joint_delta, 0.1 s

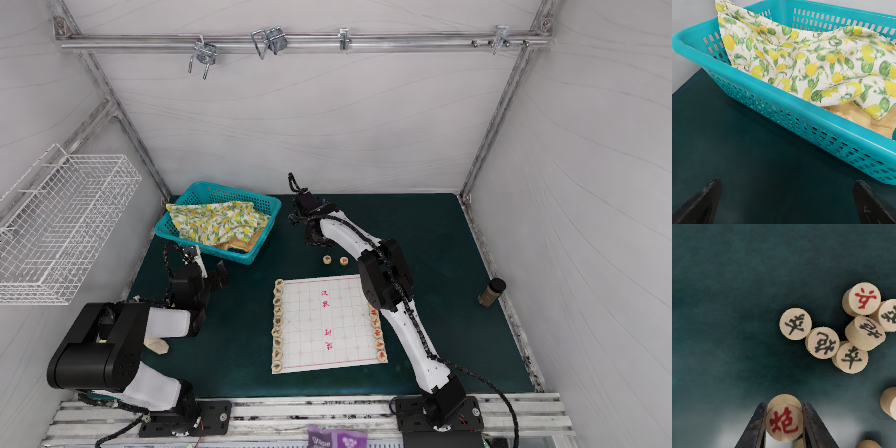R joints 33 145 128 -53 14 36, 500 -18 41, 42 -1 -91, -8 -100 -2, 25. L joints -1 89 21 43 -13 -7, 376 330 79, 88 21 -42, 24 -97 1, 93. Camera -127 -52 872, 64 -1 -77, -2 -100 0

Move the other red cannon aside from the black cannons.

R500506499501501499496
